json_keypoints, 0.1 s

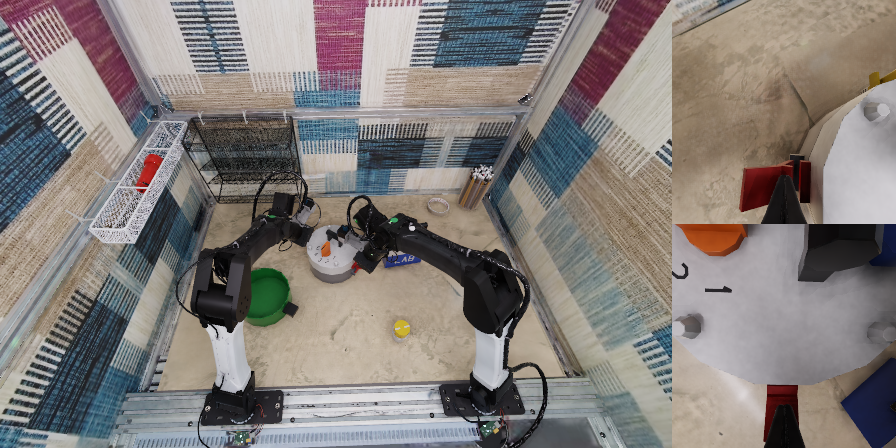R 362 -25 104, 22 26 -94, 80 -60 2, 0. L 489 152 93, 49 -37 -79, -57 -82 3, 0. Camera -113 60 882, 63 -1 -78, -3 -100 -1
{"right": {"points": [335.8, -55.9, 217.1, 353.8, -18.6, 104.0, 369.9, -30.5, 104.4]}, "left": {"points": [429.8, 195.8, 187.5, 483.1, 143.7, 93.0, 494.5, 160.2, 92.4]}}

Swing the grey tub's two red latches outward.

{"right": {"points": [334.1, -58.8, 210.7, 348.0, -23.3, 96.5, 364.1, -35.3, 96.5]}, "left": {"points": [436.4, 202.5, 188.4, 492.2, 153.5, 93.5, 503.4, 170.3, 93.6]}}
